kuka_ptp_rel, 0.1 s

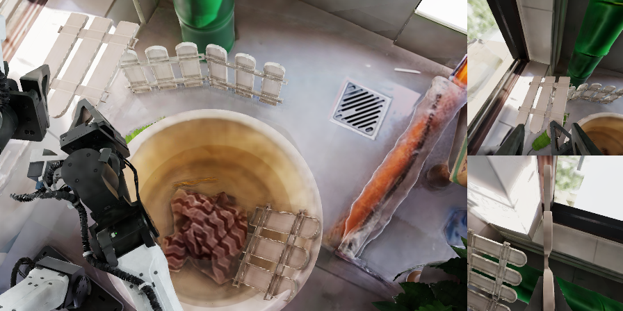R joints 66 116 93 7 9 -101, 273 332 256, 52 81 -26, -5 34 94, 7. L joints 20 70 113 -77 -9 -5, 245 337 445, 72 43 -55, 51 -86 -1, 48. Camera 198 -18 1016, 19 14 -97, 59 -81 0

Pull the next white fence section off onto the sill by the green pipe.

R: PTP_REL {A1 0.19, A2 1.73, A3 2.18, A4 -0.42, A5 0.15, A6 0.00}
R: GRIP(0.0)
L: PTP_REL {A1 0.03, A2 0.00, A3 -0.10, A4 0.03, A5 0.06, A6 0.05}
L: GRIP(46.6)
